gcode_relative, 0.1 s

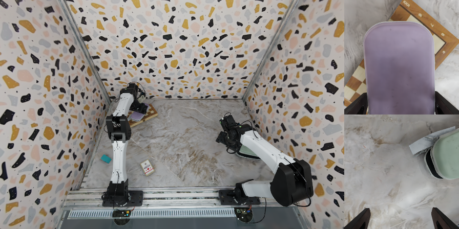R 256 -276 121, 27 -18 -95, -56 -83 0, 82. L 547 280 84, 27 -10 -96, -35 -94 0, 84. Camera -145 62 870, 64 -2 -77, -1 -100 1

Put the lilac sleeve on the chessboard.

T1 G91 G1 X0.0 Y0.0 Z0.0 A0.0 B0.0 C0.0 S80.6
T2 G91 G1 X1.7 Y2.2 Z-0.4 A0.0 B0.0 C0.0 S43.2
